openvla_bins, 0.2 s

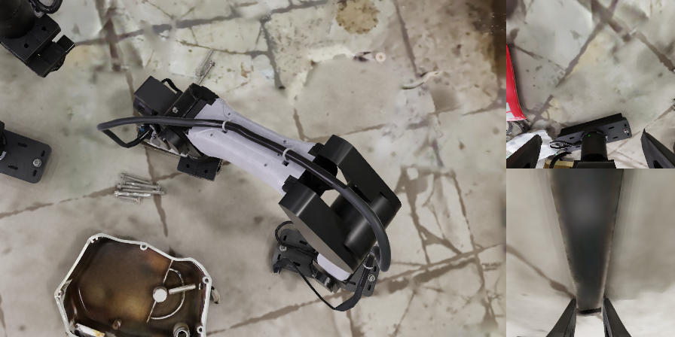R -77 -19 867, 2 18 98, 28 -95 17, 22. L -320 -182 688, -17 10 98, 76 64 7, 91. Camera 874, 18 -10 -98

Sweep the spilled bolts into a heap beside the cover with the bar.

128 128 128 128 129 128 0 128 128 128 128 128 128 255
